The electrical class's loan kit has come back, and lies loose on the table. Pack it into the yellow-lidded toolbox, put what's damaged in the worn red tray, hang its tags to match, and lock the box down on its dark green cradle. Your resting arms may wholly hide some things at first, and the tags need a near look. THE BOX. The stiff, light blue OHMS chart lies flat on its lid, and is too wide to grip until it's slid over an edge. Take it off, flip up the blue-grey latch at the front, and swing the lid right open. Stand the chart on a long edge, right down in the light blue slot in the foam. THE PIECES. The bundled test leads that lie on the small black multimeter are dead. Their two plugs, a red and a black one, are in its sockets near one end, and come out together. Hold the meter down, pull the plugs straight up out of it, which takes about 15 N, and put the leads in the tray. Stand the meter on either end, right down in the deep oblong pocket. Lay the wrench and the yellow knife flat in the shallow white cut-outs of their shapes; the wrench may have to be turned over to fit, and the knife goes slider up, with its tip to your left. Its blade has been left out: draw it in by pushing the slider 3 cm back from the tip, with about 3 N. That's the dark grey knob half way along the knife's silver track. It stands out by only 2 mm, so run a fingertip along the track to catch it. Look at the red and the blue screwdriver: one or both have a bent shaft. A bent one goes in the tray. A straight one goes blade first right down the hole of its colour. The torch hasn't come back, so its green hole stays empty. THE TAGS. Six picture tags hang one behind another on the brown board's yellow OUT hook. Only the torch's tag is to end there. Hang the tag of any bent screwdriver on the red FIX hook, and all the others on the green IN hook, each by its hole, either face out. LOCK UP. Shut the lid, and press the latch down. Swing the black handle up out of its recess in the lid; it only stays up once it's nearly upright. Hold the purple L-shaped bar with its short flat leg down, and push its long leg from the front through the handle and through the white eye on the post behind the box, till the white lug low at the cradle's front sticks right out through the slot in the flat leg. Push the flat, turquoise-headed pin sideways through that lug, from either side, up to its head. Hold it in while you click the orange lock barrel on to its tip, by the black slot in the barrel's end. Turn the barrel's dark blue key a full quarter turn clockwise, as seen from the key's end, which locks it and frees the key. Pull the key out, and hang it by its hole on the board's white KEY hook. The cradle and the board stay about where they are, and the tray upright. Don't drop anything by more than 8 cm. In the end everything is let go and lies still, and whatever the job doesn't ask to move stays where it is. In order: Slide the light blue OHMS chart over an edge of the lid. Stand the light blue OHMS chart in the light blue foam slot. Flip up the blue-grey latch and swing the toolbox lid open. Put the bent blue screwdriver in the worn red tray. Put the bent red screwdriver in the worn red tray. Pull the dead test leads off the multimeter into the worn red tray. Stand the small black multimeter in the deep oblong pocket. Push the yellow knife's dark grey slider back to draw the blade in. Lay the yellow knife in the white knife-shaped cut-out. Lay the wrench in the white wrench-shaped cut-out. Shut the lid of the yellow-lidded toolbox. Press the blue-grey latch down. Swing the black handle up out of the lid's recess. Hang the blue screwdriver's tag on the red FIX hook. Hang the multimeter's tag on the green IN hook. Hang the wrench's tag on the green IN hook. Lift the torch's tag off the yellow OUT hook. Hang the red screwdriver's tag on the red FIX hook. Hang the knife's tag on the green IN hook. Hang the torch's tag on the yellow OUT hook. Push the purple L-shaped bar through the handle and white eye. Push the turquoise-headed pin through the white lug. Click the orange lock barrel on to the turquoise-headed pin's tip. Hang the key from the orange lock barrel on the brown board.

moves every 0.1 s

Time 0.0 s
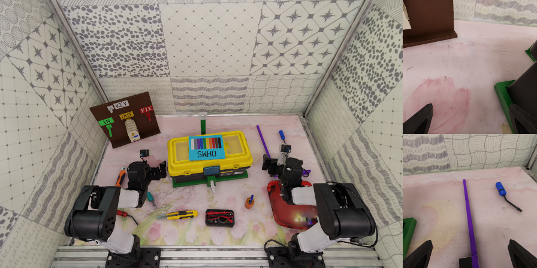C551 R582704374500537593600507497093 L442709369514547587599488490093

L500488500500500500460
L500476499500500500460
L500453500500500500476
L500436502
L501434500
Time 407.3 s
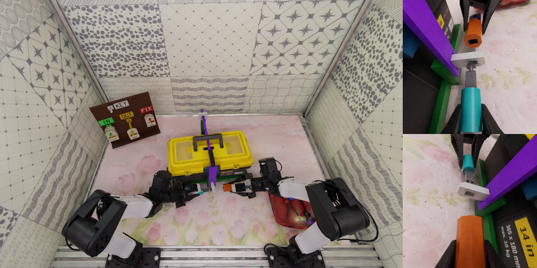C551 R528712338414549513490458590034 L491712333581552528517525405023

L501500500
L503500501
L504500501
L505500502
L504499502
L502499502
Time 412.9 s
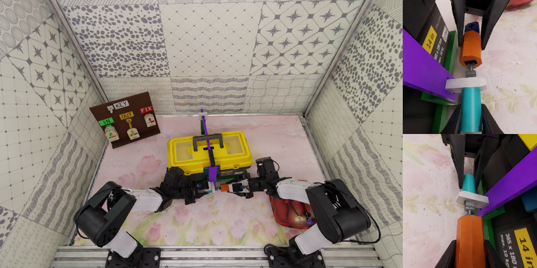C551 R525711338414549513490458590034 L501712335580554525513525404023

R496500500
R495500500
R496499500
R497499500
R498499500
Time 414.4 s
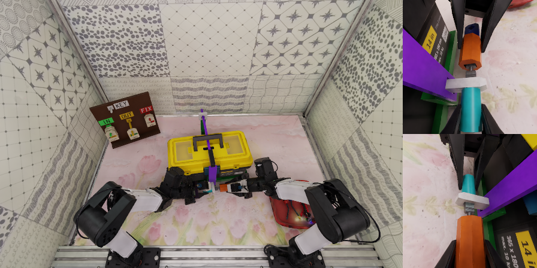C551 R524711338415550514490458590034 L501712335580554525513525404023

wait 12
R497500499
R494501499
R495501499
R495501500
R497500500
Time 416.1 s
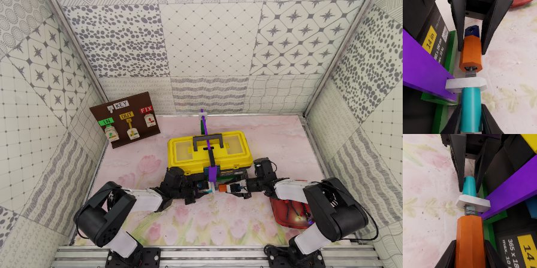C551 R523711337414549513490458590034 L501712335580554525512525404023

hold
R495500500 L502500500
R491500499500500500490 L503500499
R489500499501499500490 L503500499
R487500499 L504500499
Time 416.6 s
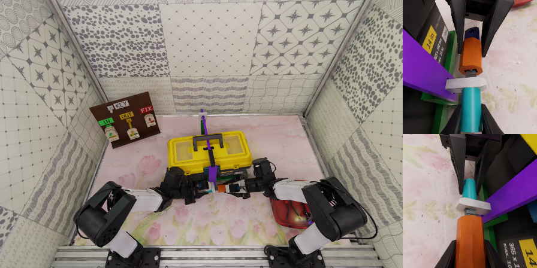C551 R521711337414549513490458590034 L501712335580554525512525404023

R488500499 L504500499
R489500500502499499490 L503500499
R489500500 L503500499
R488500500 L504500499
R491500500 L504500499
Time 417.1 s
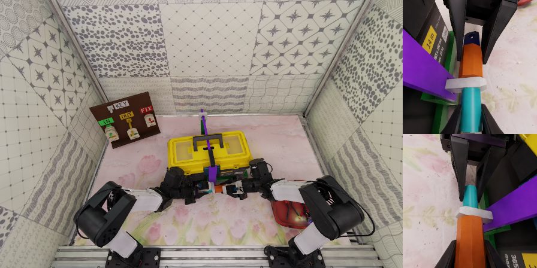C551 R518711337413548512489457589034 L501712335580554525512525404023

R493500501 L503500499
R493500500 L503500499
R493500501 L503500499
R494500501 L503500499
R494500501 L503500499
R494500500 L504500499
R494500500 L503500499
R498500501 L502500499
R501500502 L500500499
R501500502502499499514 L501500498
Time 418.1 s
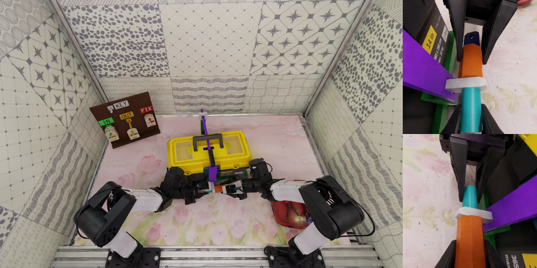C551 R518711337413548512489457590034 L501712335580554525512525404023

R501500501501499499513
R501500501501499499512
R503504503500501497500
R505507504500503496500
R505508504500503495500
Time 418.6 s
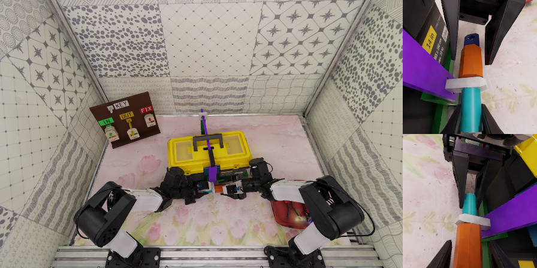C551 R517709336411544510487455588046 L501712335580554525513525404023

R511509505500503495500
R517509505499503495500
R522509505499503496500
R523507504498502496500
R519505500503500500500
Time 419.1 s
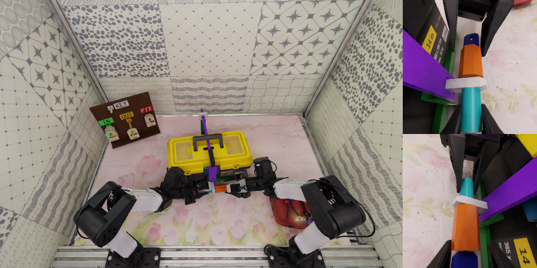C551 R523711339413547513489454588046 L501712335580554525513525404023

R514503497507498503500
R513503495512497506500
R513504495515496507500
R513503497517496508500
R511503499518496509500
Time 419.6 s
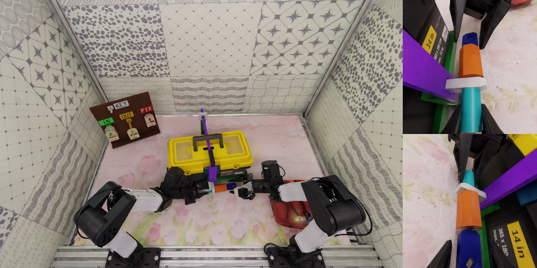C551 R528712339410539518491440580046 L501712335580554525513525404023

R507501497513496507500
R506500497513496506500
R507498498513497506500
R509502497512498506500
R509504496511498506500
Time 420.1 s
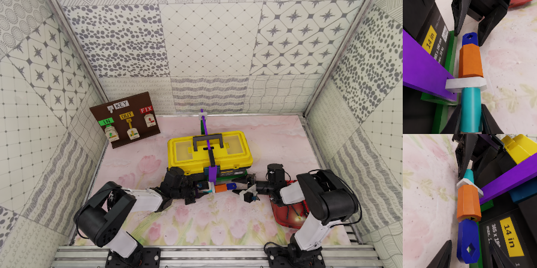C551 R531712340406528521493427569046 L501712335580554525513525404023

R508502496512497506500
R507500497511497505500
R505499496507498504500
R502499495504499502500
R501502494
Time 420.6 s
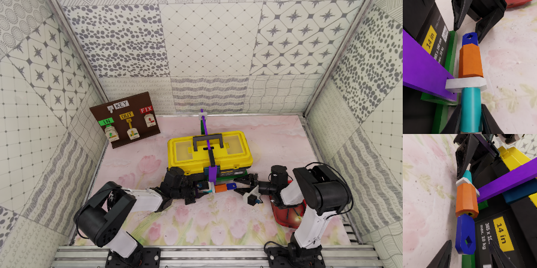C551 R532711341404520521496419559046 L501712335580554525513525404023

R502504494
R502506494497500500500
R502506495496501500500
R502504497
R501502499
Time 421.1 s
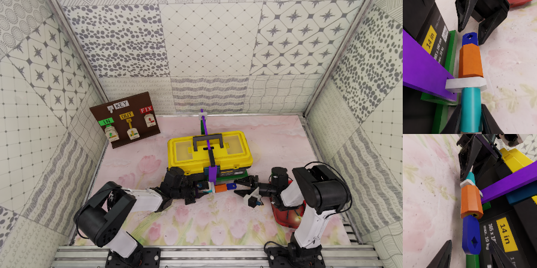C551 R533712339404520521496420559046 L501712335580554525513525404023

hold
hold
hold
R498500502503500498500
R495499503507500497500
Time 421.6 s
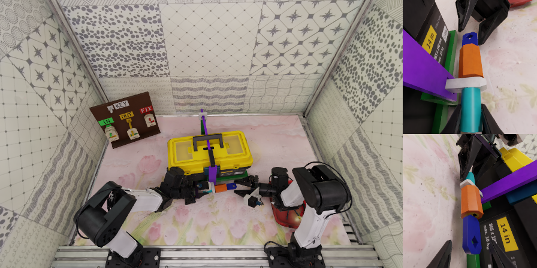C551 R533712339404520521496420560046 L501712335580554525513525404023

R495499503507500497500
R496499503506501497500
R497498503505500498500
R497498502505500498500
R498497502505500498500
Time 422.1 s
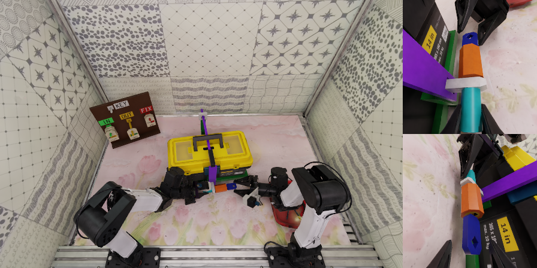C551 R532713340405522522495419558046 L501712335580555525513525404023

R498497502505500499500
R498497501504500499500
R499497501
R499498500
hold
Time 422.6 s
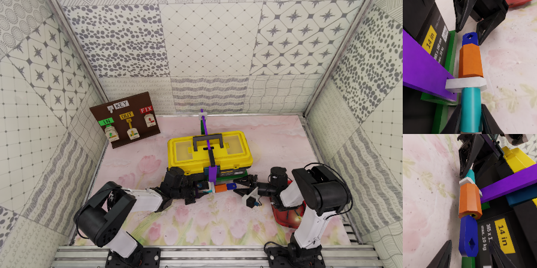C551 R532712340405522523494417555046 L501712335580555525513525404023

hold
hold
R500500499499500500460
R500500499499500500460
R500500499499500500475
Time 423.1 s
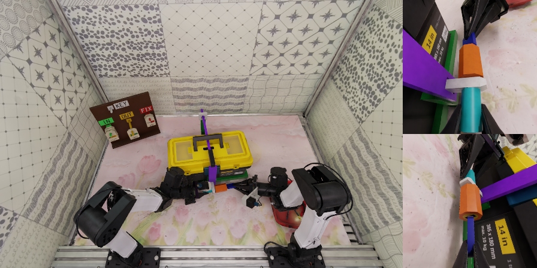C551 R532712340405522523494417555008 L501712335580555525513525404023

R500500500499500500493
R500500500499500500494
R500500500499500500494
hold
hold
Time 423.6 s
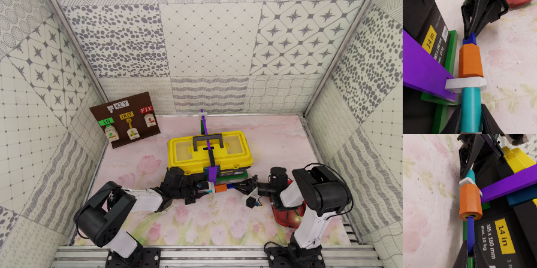C551 R532712340405522523494417555007 L501712335580555525513525404023

hold
hold
R500500500495500500494
R500501499489500499494
R500501499482500498494
R500501499477501497494
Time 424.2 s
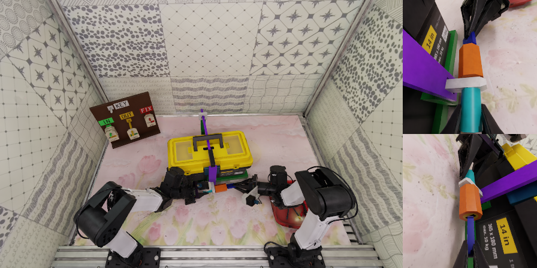C551 R532712340406526521493422563007 L501712335580555525513525404023

R500502498474501497494
R500502497473501497494
R500502497472501497494
R500502497471502497494
R500502497470502497494
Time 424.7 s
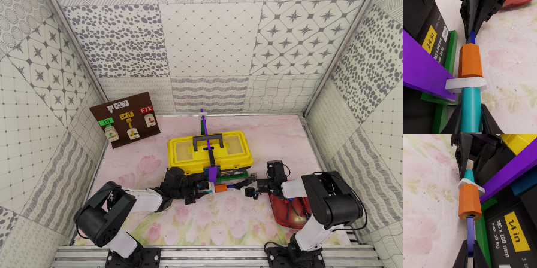C551 R532712339407535513491445583007 L501712335580555525513525404023

R500502496470502497494
R500502496470502497494
R500501496470502497494
R500502496470502498494
R500502496469502499494
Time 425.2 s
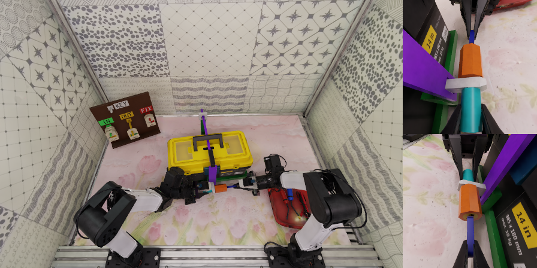C551 R532712339409542503491474596007 L501712335580555525513525404023

R500502496469502499494
R500502496469502499494
R501501496471502499494
R501501496473503500494
R501501496480502501494
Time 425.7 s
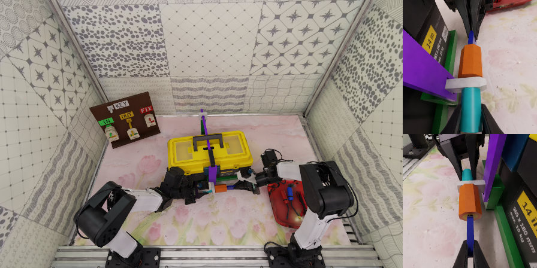C551 R532712338411544492492503600007 L501712335580555525513525404023

R500501496486502502494
R499501497490502502494
R499501497491502502494
R500501498492502502494
R500501498492502502494
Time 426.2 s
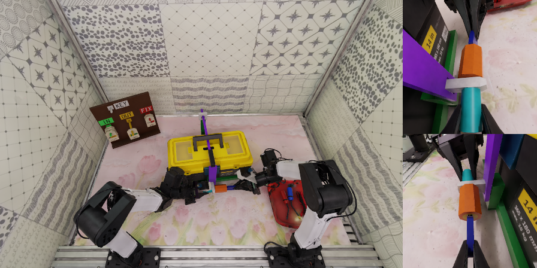C551 R532712338410543490493507599007 L501712335580555525513525404023

R499501498493501502494
R499501498494501502494
R500500499495501501494
R504500499498501501494
R507500499499501501494
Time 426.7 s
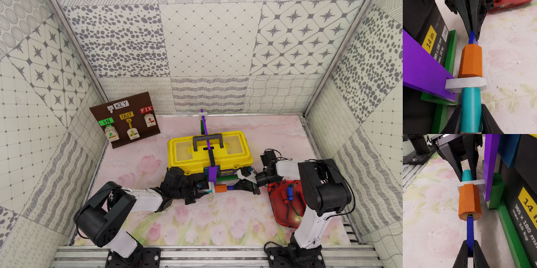C551 R532712338410542489493509599007 L501712335580555525513525404023

R512501499500500501494
R516501499501501501494
R518500499
R520500499501502499494
R522500500
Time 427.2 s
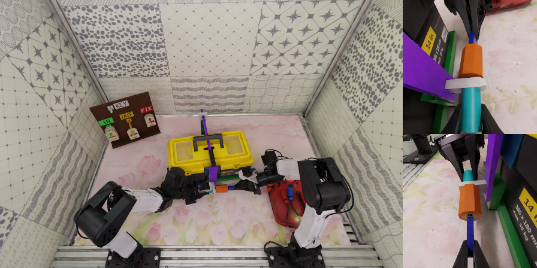C551 R533712337409541489490507599008 L502712334580555525512526404023

R523501500501502499494 L498501499
R525501500500503499494 L497501500
R527501500500504498494 L498501498
R526501500499504497494 L498501498
R518502499501502497494 L498501498
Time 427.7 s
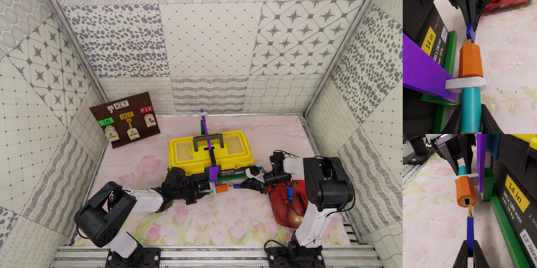C551 R540712339408540493497509600007 L502712334580555526512527404023

R504502495503497497494 L498501498
R500502495504496498494 L499501497
R500502496504497498494 L499501497
R501502497504497498494 L499501497
R501502498503497498494 L499501498
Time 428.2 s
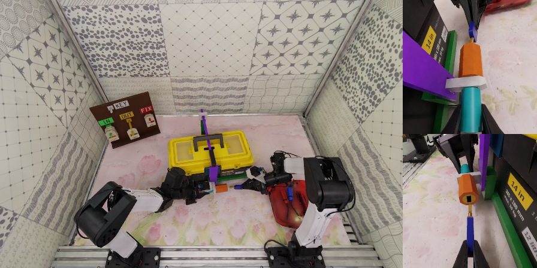C551 R541712338409541492495507600007 L502712334580555525512527404023

R501501498502498498494 L499501498
L499500498
L499501498
L499501498
R500498501 L499501498
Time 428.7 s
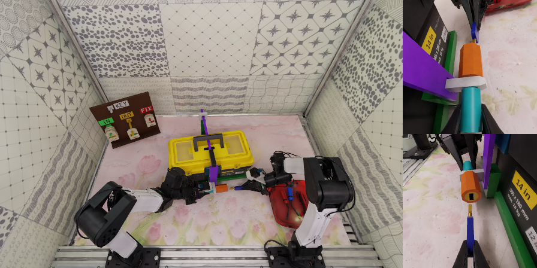C551 R541713338410542491493506600008 L502712334580554525512527404023

R500498501 L499501498
R499498501 L499501498
R499498501 L499501498
R500498501 L499501498
R500498501 L499501498
R500498502 L499501498
L499501498
L499501498
L499501498
L499501498
L499501498
L499501498498501500516
L499501498498501500516
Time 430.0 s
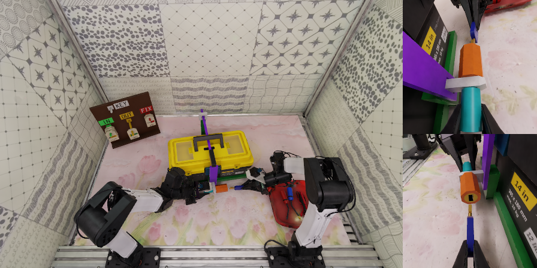C551 R541712338410542491493506600008 L502712334580554525512526404030

L499501498499501500514
L501501498
hold
hold
R500490493 L492493498
R500479486501500501494 L482487495
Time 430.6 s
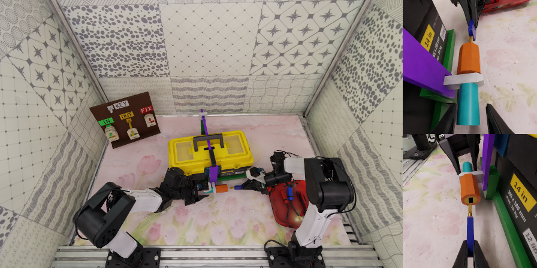C551 R541711338410542492494504600008 L500711334580554524512525404037

R500469477 L482481490504498501500
R500466469498500502494 L486481487506496502500
R500466466495500502494 L491485485507495504500
R500478472494500502494 L493494491505494505500
R500478472494500503494 L494494494506492505532
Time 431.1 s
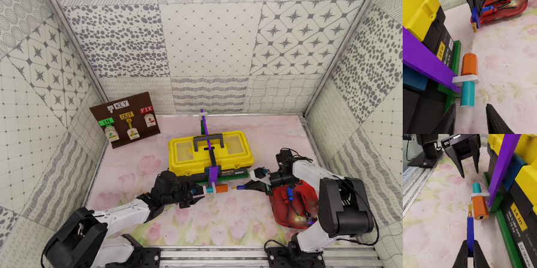C551 R541697331410542495493498600008 L496702329580551532514535407045

R500476470493500503494 L495493494508490506532
R500469467494500504494 L495488491510488506518
R499475474495500504494 L495490497508489504500
R499475473495500504494 L493491500508487504500
R499473473495500503494 L492493499508486506500
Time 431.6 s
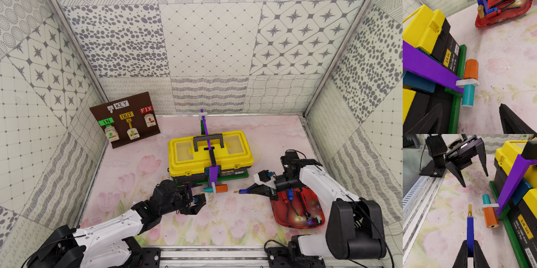C551 R541686322409541494493499600008 L497696323576548543518548414069

R499466470496500503494 L493488495510485506500
R494460470495501502494 L493479492514483505500
R490457471494502501494 L490476493516480506500
R482462477491504497494 L488473493518478506500
R477468482489506494494 L486469496520476506500
